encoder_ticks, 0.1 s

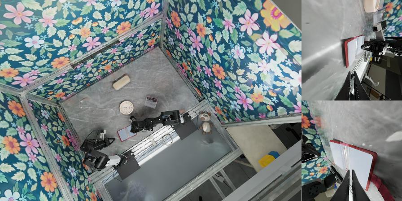R joints 65 108 49 15 -13 79, 161 116 26, 10 72 -68, -12 -67 -73, 7. L joints 30 105 51 -78 41 54, 182 281 64, -13 -81 -57, -9 -56 82, 9. Camera 51 -19 1388, 18 -12 -98, -54 -84 0
2786,3271,2610,2214,1906,2946,7,2385,3244,2631,1163,2515,2664,9

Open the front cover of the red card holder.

2740,3140,2459,2282,1862,2905,1,2356,3278,2604,1216,2562,2650,16
